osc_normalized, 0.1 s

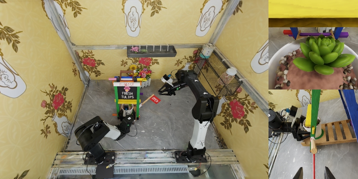R 365 -123 263, -11 90 -42, 96 -1 -27, 31. L 316 122 106, 96 -3 -27, -3 -100 0, 81. Camera -140 64 889, 65 0 -76, -1 -100 -1

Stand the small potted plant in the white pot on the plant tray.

[0.000, 0.000, 0.000, 0.000, 0.000, 0.000, 0.32, 0.000, 0.000, 0.000, 0.000, 0.000, 0.000, -0.62]
